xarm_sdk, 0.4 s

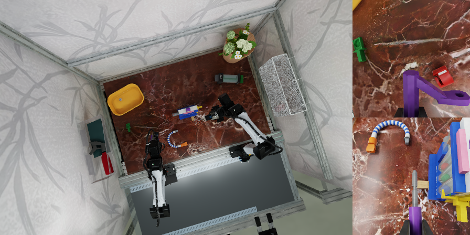R 291 -99 167, -4 68 -73, 100 8 2, 12. L 235 306 121, 50 14 -85, -32 -89 -34, 13. Camera 285 116 1378, 5 -1 -100, -27 -96 0
right.set_servo_cartesian([290.9, -99.5, 166.5, 178.3, -42.9, 95.5])
right.set_gripper_position(112)
left.set_servo_cartesian([234.9, 306.1, 120.5, -158.5, -23.6, -28.9])
left.set_gripper_position(121)

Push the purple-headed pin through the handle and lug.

right.set_servo_cartesian([347.1, -113.9, 177.7, 179.8, -46.0, 91.3])
right.set_gripper_position(55)
left.set_servo_cartesian([262.1, 274.1, 157.7, -146.7, -27.0, -39.7])
left.set_gripper_position(0)
